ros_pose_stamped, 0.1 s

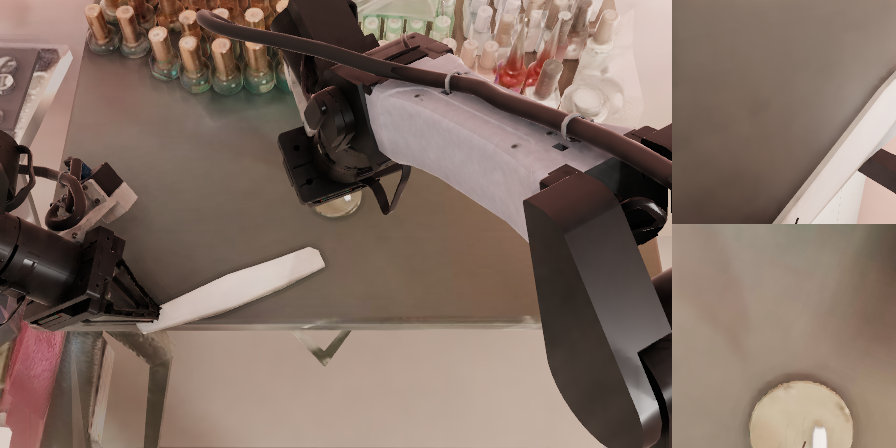R 411 2 44, 32 14 -94, 40 -91 0, 7. L 280 169 15, -5 -68 -74, -1 -74 68, 2. Camera 3 3 703, 47 -1 -88, 1 -100 2
right_pose: {position: {x: 0.4111, y: 0.0022, z: 0.0441}, orientation: {x: -0.963, y: -0.203, z: -0.173, w: 0.035}}
right_gripper: {position: 0.0071}
left_pose: {position: {x: 0.2798, y: 0.1688, z: 0.0147}, orientation: {x: 0.932, y: -0.012, z: -0.022, w: 0.363}}
left_gripper: {position: 0.0016}

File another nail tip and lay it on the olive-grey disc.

right_pose: {position: {x: 0.4122, y: 0.0004, z: 0.0358}, orientation: {x: -0.964, y: -0.204, z: -0.167, w: 0.033}}
right_gripper: {position: 0.0000}
left_pose: {position: {x: 0.2748, y: 0.1722, z: 0.0059}, orientation: {x: 0.936, y: -0.013, z: -0.035, w: 0.349}}
left_gripper: {position: 0.0028}
